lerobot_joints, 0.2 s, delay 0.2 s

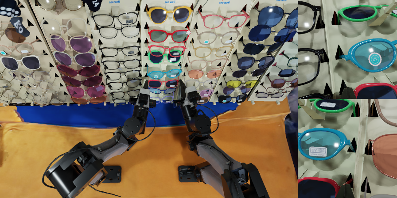R joints 18 72 16 67 2 -3, 349 -121 236, 95 26 17, 26 -97 3, 0. L joints -46 87 28 73 -35 11, 342 16 244, 96 -19 19, -18 -98 -7, 0. Camera 48 18 903, 33 -2 -94, -1 -100 2
{"right_j1.pos": 17.8, "right_j2.pos": 72.2, "right_j3.pos": 16.4, "right_j4.pos": 66.7, "right_j5.pos": 2.5, "right_j6.pos": -3.1, "right_grip.pos": 0, "left_j1.pos": -46.2, "left_j2.pos": 87.4, "left_j3.pos": 27.8, "left_j4.pos": 73.3, "left_j5.pos": -34.7, "left_j6.pos": 10.8, "left_grip.pos": 0}

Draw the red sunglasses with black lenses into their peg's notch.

{"right_j1.pos": 20.3, "right_j2.pos": 72.9, "right_j3.pos": 14.3, "right_j4.pos": 68.6, "right_j5.pos": -1.9, "right_j6.pos": -3.7, "right_grip.pos": 0, "left_j1.pos": -48.1, "left_j2.pos": 88.0, "left_j3.pos": 26.3, "left_j4.pos": 72.6, "left_j5.pos": -29.9, "left_j6.pos": 11.3, "left_grip.pos": 0}
